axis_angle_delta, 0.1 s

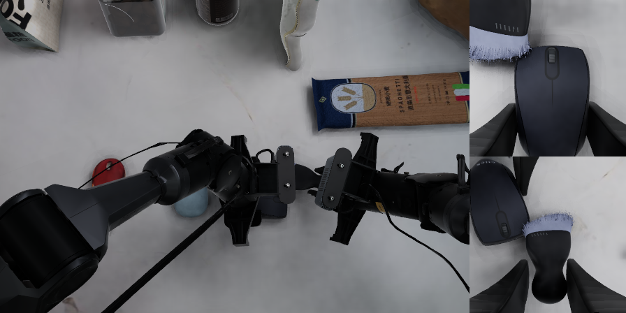R 281 -135 53, 30 57 -76, 95 -28 17, 28. L 258 -30 22, 1 -26 -96, -100 -4 0, 53. Camera 20 -10 987, 31 1 -95, 3 -100 0

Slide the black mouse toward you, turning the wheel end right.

right position: -0.5 -1.5 0.7; rotation: -0.54 -0.48 0.69 0.1; gripper: 0.0
left position: 0.2 0.2 0.3; rotation: 0.00 -0.01 -1.00 5.1; gripper: 4.2
